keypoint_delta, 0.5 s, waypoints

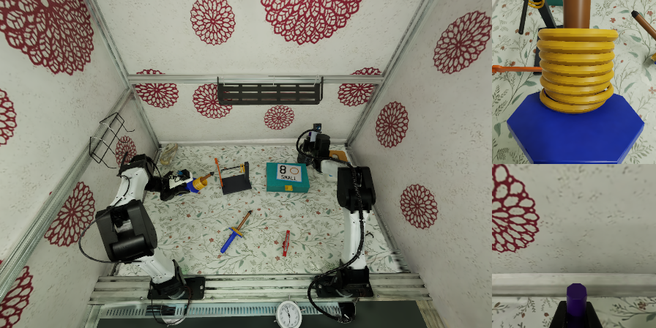R 335 736 790, 0 26 97, 100 0 0, 12. L -246 710 454, 65 71 28, 23 17 -96, 19. Camera 885, 0 77 64, 100 0 0

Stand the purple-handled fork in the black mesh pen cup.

R499521497512504498487503498 L500500500496497518504503482
